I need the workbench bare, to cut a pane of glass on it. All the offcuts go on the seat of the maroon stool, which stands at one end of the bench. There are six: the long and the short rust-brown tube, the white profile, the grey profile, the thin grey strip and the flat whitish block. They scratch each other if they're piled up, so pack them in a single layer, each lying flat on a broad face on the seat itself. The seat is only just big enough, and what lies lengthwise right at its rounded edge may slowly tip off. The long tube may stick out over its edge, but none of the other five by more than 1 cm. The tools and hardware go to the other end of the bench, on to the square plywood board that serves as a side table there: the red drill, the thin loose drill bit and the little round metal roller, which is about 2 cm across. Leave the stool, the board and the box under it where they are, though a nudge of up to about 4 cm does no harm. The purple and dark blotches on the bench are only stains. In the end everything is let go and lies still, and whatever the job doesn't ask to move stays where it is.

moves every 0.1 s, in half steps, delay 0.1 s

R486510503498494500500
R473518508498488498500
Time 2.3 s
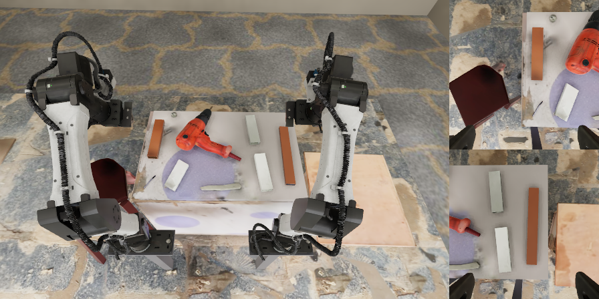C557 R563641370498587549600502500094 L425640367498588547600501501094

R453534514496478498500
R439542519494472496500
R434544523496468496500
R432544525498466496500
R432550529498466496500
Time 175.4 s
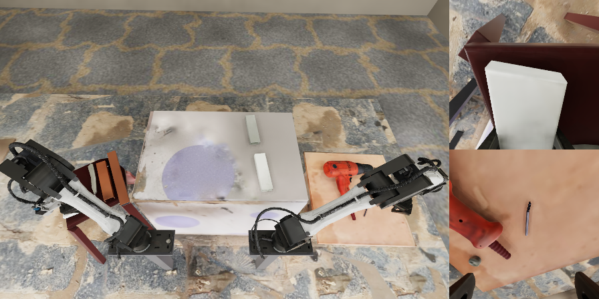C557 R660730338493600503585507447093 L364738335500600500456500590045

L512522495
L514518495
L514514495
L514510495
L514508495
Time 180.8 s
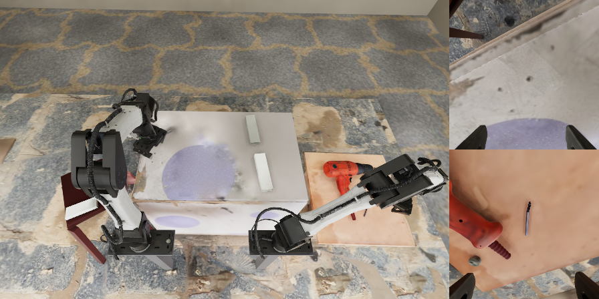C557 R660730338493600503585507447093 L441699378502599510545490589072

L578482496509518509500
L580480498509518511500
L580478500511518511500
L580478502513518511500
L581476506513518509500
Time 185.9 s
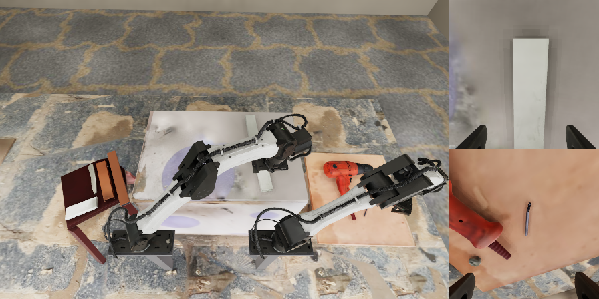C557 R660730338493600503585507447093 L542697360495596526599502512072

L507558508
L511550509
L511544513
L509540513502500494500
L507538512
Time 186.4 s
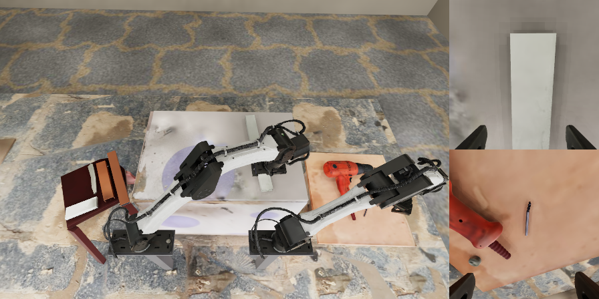C557 R660730338493600503585507447093 L542704360494596526599503512072

L507532510
L509526511
L509526513
L505530512
L503532512
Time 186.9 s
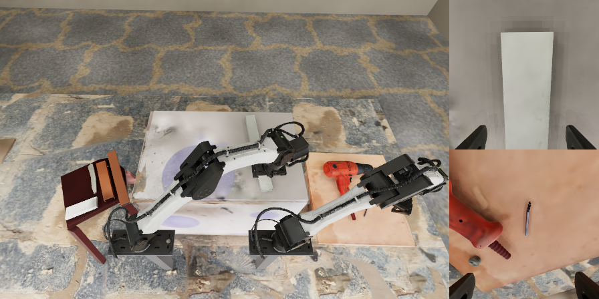C557 R660730338493600503585507447093 L543707361495596526599502511072

L501532512
L501526512
L501522510
L499518510
L499516510
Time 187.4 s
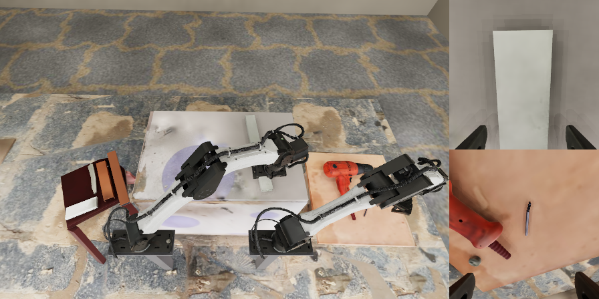C557 R660730338493600503585507447093 L544709361495596526599502511072

L499516510
L499516510
L497514508
L498510506
L500504502
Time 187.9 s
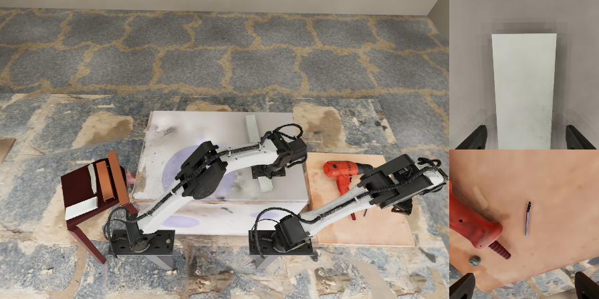C557 R660730338493600503585507447093 L543711362495596527599502511073

hold
hold
hold
hold
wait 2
L500498498500500500460
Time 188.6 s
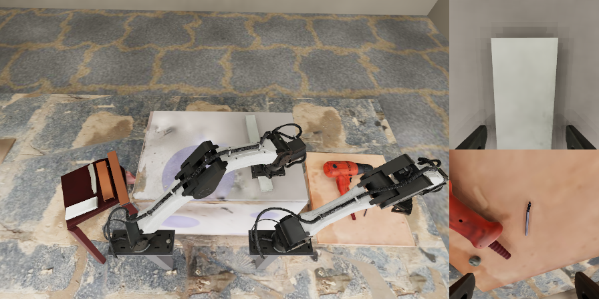C557 R660730338493600503585507447093 L544711362496596527599501512073

L500498498500500500460
L500498498500500500460
L502498498500500500461
L500498498500500500461
L502498498500500500461
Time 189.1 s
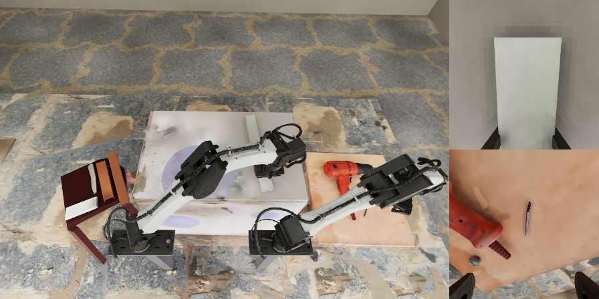C557 R660730338493600503585507447093 L544712362496596527599501512040

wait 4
L502482500500500498490
L504466502502500496490
L504448502
L504430502502500494490
L502422504
L494424500502500498490
L474426502500500500490
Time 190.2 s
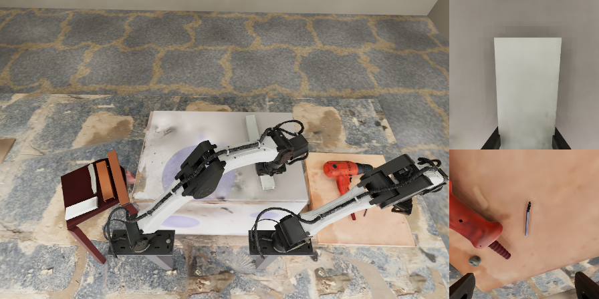C557 R660730338493600503585507447093 L544707363496596527599500512040

L458428505498498502490
L449438510
L443444514
L441452515
L447458516504498494490
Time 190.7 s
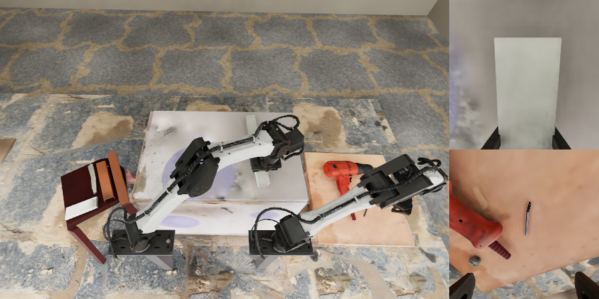C557 R660730338493600503585507447093 L537702363492597525599505513040

L455462519505498490490
L460462523507498487490
L460462527507498487490
L458462529507498487490
L452462530507500487490
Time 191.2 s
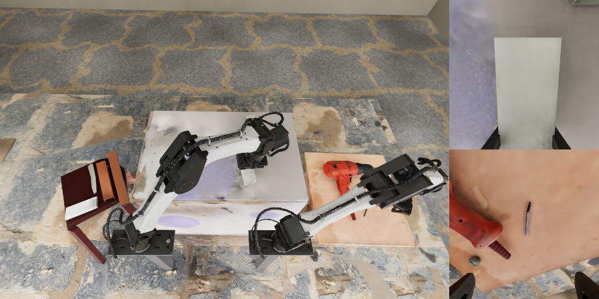C557 R660730338493600503585507447093 L525702365489597523599508515040

L448464530507500487490
L444464530509500487490
L442466530509498485490
L436466531509498487490
L432468533509498487490
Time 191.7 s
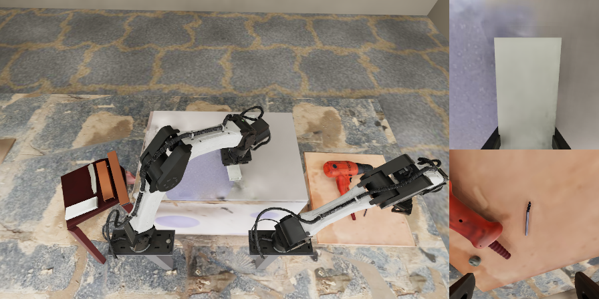C557 R660730338493600503585507447093 L511701368489597522598507518040

L430468533509500487490
L428470534509500487490
L430472531509502489490
L430472531511502489490
L430474529511502489490
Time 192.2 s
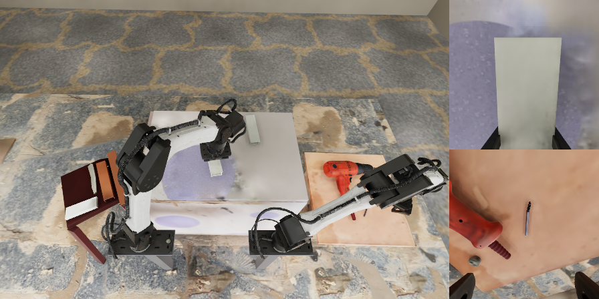C557 R660730338493600503585507447093 L493700372489597520597507521040

L428474528511502489490
L428474530511500489490
L428476528511502491490
L426476528511502491490
L426476526511502491490
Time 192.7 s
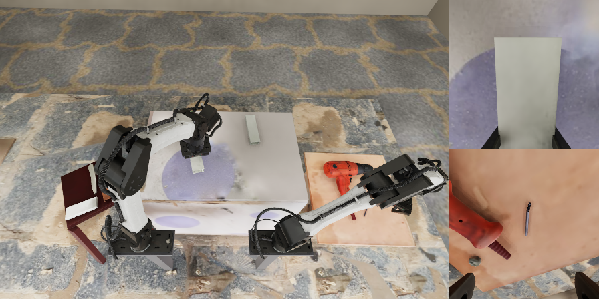C557 R660730338493600503585507447093 L476700375489597520597506525040

L426476526511502491490
L426478524512504493490
L425478522512504493490
L425480520512504493490
L423478520514504493490
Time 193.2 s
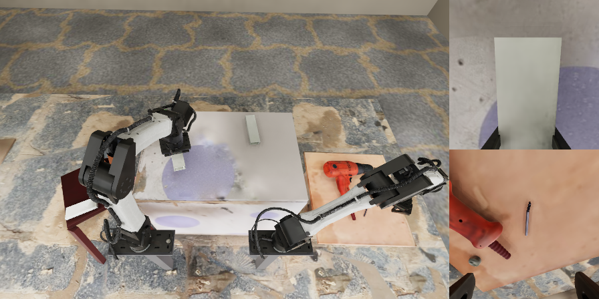C557 R660730338493600503585507447093 L458700376489598519596505528040

L423478520514504495490
L423478520514504495490
L425478520514504495490
L425480518514504495490
L425480516514506497490
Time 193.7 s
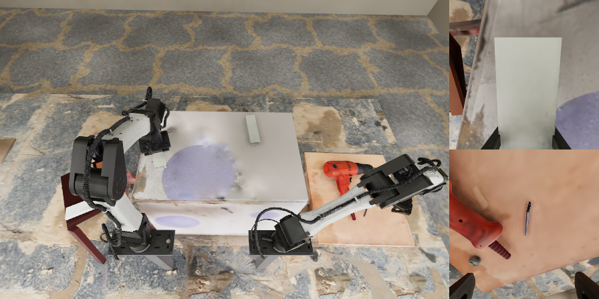C557 R660730338493600503585507447093 L440700377490598518595504532040

L425480514514506497490
L425480512514506497490
L423478512516504499490
L421478510516504499490
L420482508516506499490
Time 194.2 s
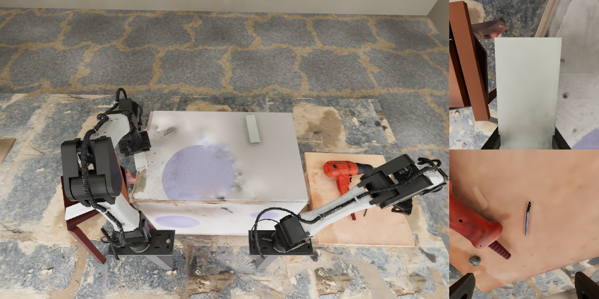C557 R660730338493600503585507447093 L422701376490598517594503535040

L420486508516506499490
L422496508514506501490
L424508508514506501490
L424518506512506501490
L424528504510506499490
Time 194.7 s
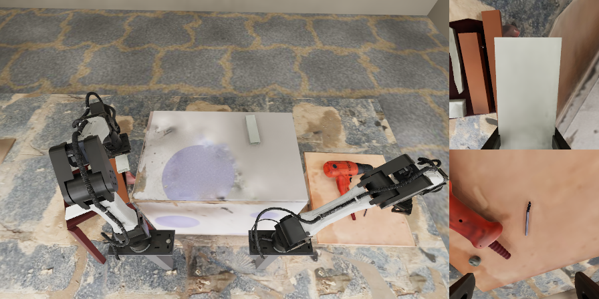C557 R660730338493600503585507447093 L406701373490598519593502537040

L422530502510504499490
L422528502512504501490
L422526502512504501490
L422526502512506503490
L420526500512506503490
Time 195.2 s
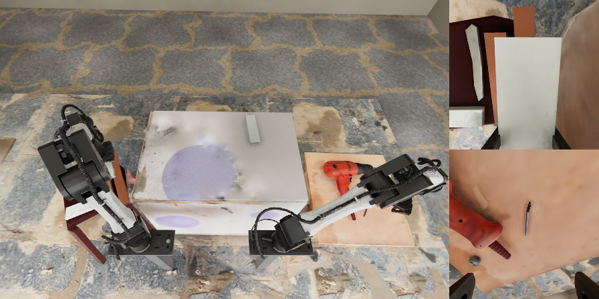C557 R660730338493600503585507447093 L390709369491598518592501540040

L418522500514506503490
L414518503514504505490
L410516507514504505490
L405510511517504507490
L403508511519504509490
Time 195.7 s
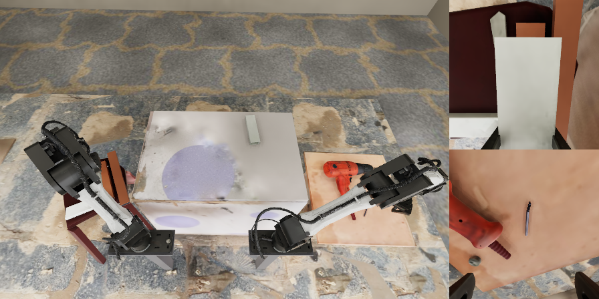C557 R660730338493600503585507447093 L377718362493599516591499542040

L402508507517504509490
L404510503515504509490
L404512503515504509490
L410510503515504509490
L429502509515504509490
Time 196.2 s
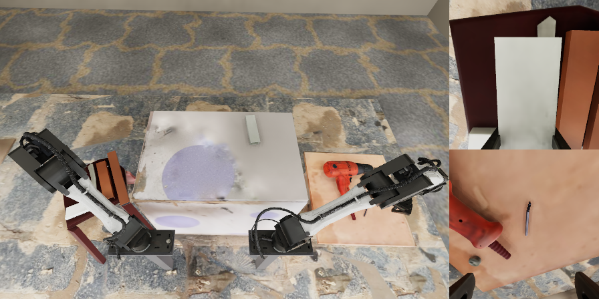C557 R660730338493600503585507447093 L361724357493598517590499544040

L437498511515504509490
L443494512515504507490
L441496513513504507490
L445496512513502507490
L459492513513502507490
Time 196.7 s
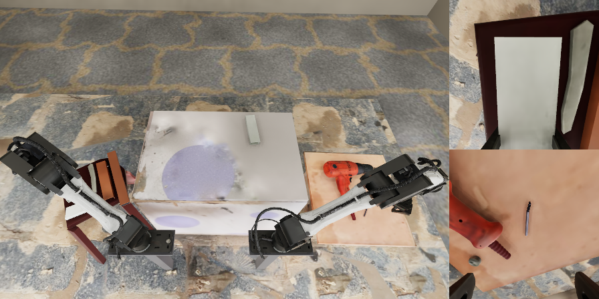C557 R660730338493600503585507447093 L352727355492598518590499544040

L465490513512502505490
L463490515513502507490
L459492513511502507490
L461494513510502505490
L459492513510502505490
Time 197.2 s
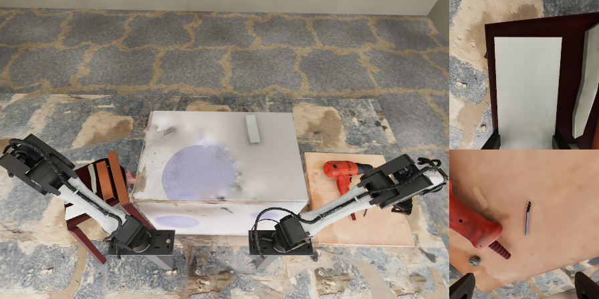C557 R660730338493600503585507447093 L349729354492598519590499544040

L465490513510502505490
L473488512510502505490
L479488512510502503490
L481488513510502503490
L481488515510502503490
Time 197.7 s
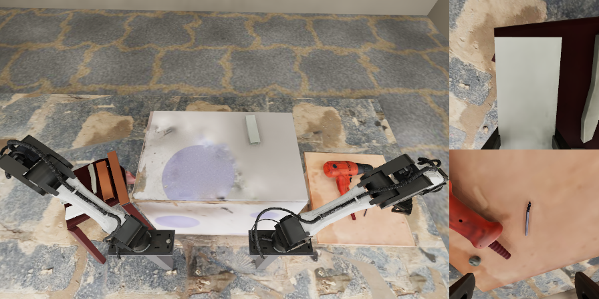C557 R660730338493600503585507447093 L347729353491598519590500544040

L481488515510502503490
L481488515510502503490
L483490511508502503490
L489494509506500504490
L494498506
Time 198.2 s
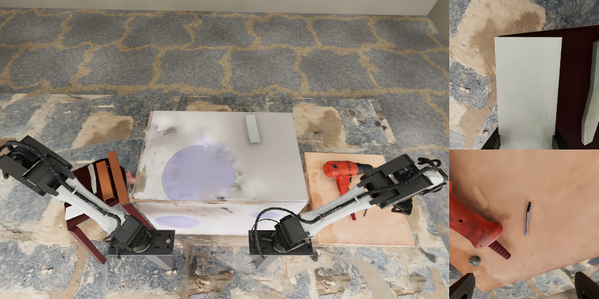C557 R660730338493600503585507447093 L345728354491597522590499544040

L496498504
hold
hold
hold
hold
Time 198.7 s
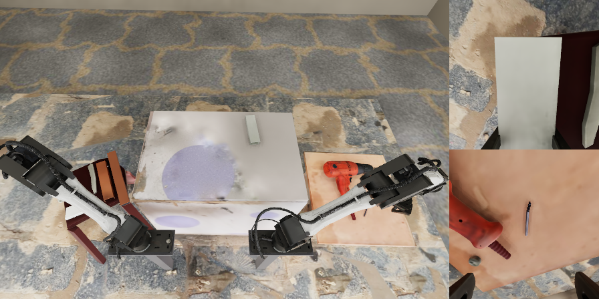C557 R660730338493600503585507447093 L344728355490597524590499544040

hold
hold
L504514498
L506528500
L508542499
L512554499
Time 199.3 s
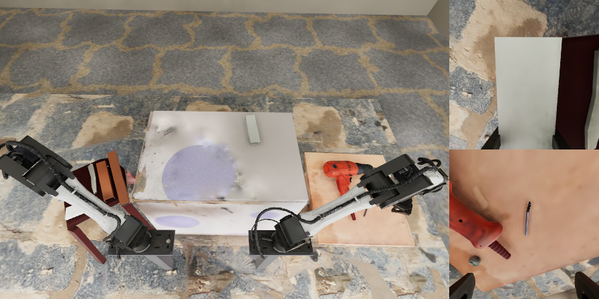C557 R660730338493600503585507447093 L343728356488596525590500544040

L514544497
L510538499
L508532501
L508534499
L512530497
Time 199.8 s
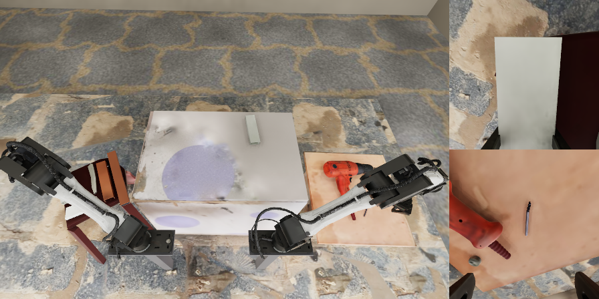C557 R660730338493600503585507447093 L343735356488596524590500544040

L512528497
L510526499
L510526499
L510526499
L510526499
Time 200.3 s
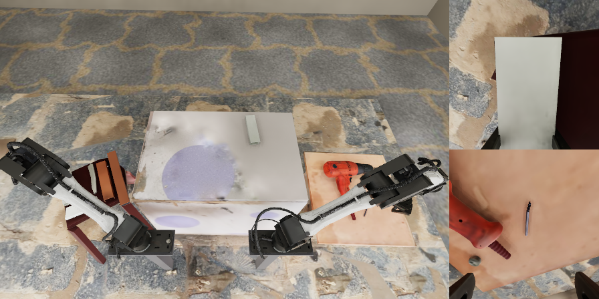C557 R660730338493600503585507447093 L343738356488596524590500544040

L508520499
L510516499
L510512499
L510510499
L510510499498500498522
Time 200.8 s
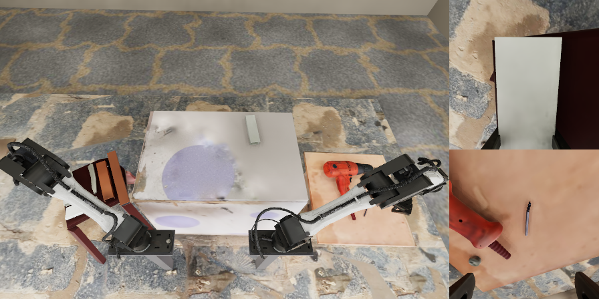C557 R660730338493600503585507447093 L343740356488596524590500544040

L512508499498500496522
L510508497498500496520
L510508495
L510508495
L510506497
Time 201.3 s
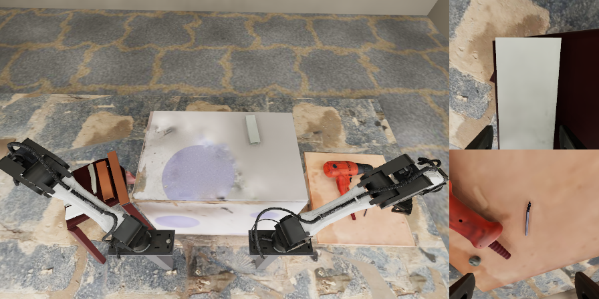C557 R660730338493600503585507447093 L343740356488596524590500544061

L508504495
L506504496
L506502498
L504502498
L504502498
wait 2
L498490502500500502500
L494478502
L492458505502500506500
L488436507503500508500
L488420507503500508500
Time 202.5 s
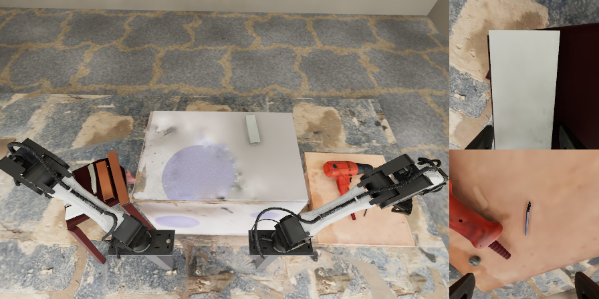C557 R660730338493600503585507447093 L344741355490597524590499544061

L488404507502500506500
L490398507502500506500
L493398509
L505400514504502506500
L518400521505502508500
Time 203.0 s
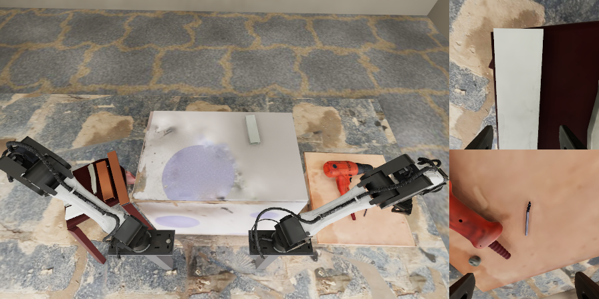C557 R660730338493600503585507447093 L346732354492597522590497544061

L534408527507504508500
L548420530509504507500
L562436525506504506512
L562444523508502505512
L560442527510502505507
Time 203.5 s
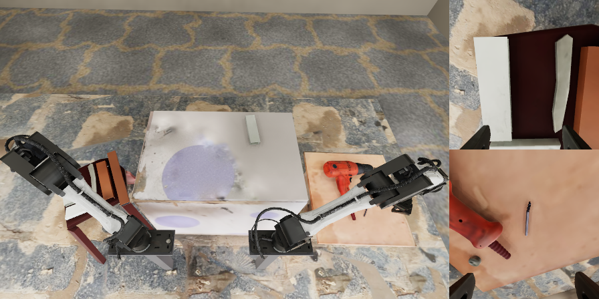C557 R660730338493600503585507447093 L355722358492597524591497541069

L554438530511502509500
L553436534513502509500
L555436536513502509500
L557438534515500509500
L559440534515500509500
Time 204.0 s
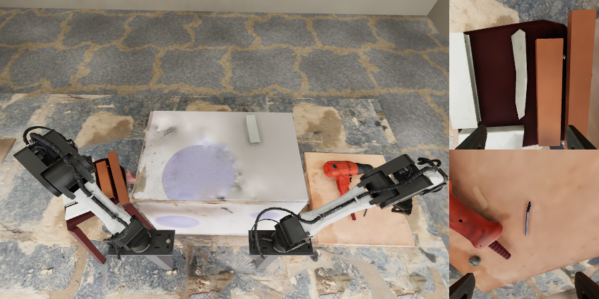C557 R660730338493600503585507447093 L370717362494596526592496538073

L559440534515500511500
L557438538515500511500
L559438538517500511500
L559438536517500511500
L561440533515500511500
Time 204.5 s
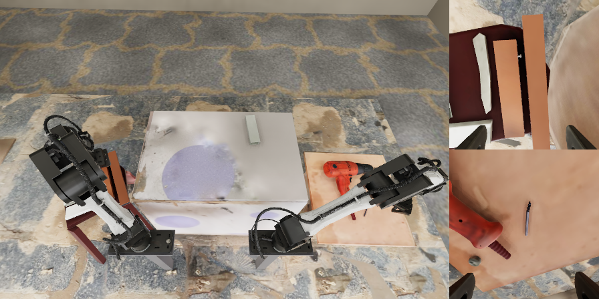C557 R660730338493600503585507447093 L386711367495595530594494535073

L559440534515498513500
L561444531513498513500
L562448527513496511500
L560454525513496511500
L560462523513494511500
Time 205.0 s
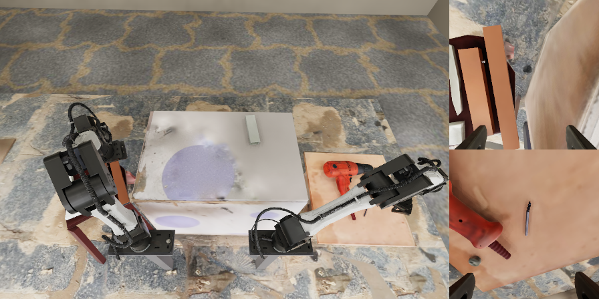C557 R660730338493600503585507447093 L403704373495593535595493530073

L560466523513494511500
L556466528515494511500
L553464534519494511500
L551464536521494512500
L551462540523494512500
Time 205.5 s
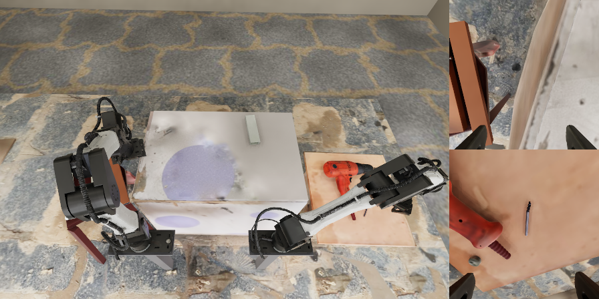C557 R660730338493600503585507447093 L419704376496593535596494527073

L551460542523494512500
L552458544525492512500
L552458544525492510500
L554458546527492510500
L554458548527492510500
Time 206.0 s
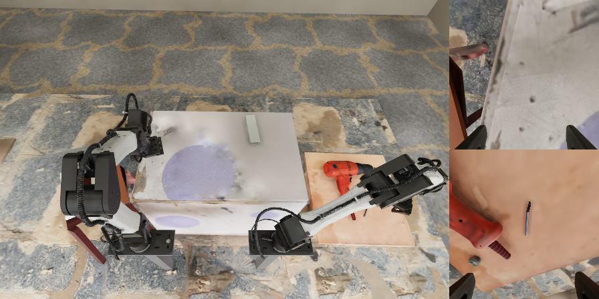C557 R660730338493600503585507447093 L435704379495592538597495524073

L558458552527492510500
L560458554527492508500
L565456559527492508500
L567450567529492506500
L569448569531494506500
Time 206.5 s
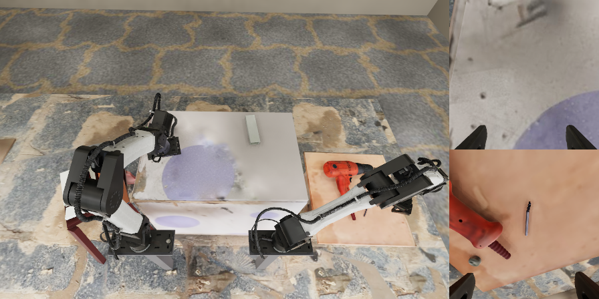C557 R660730338493600503585507447093 L450704381493591541598498521073

L571450567530494504500
L573450565530492504500
L575450564530492504500
L577448566530492504500
L577450562530494502500
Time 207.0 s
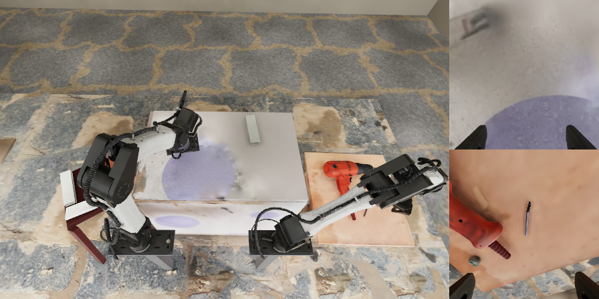C557 R660730338493600503585507447093 L467703386493589545598499518073

L577450560528494502500
L579452558528494502500
L579452558528494502500
L576454552526494502500
L572454549524494502500
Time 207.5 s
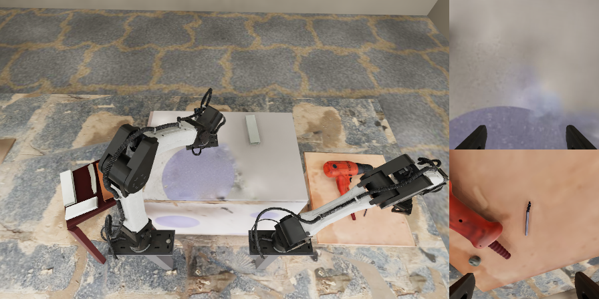C557 R660730338493600503585507447093 L484702393493585552599499515073

L570454547522494504500
L567456543520494504500
L565460539520494504500
L569462537521496506500
L573462537521496506500
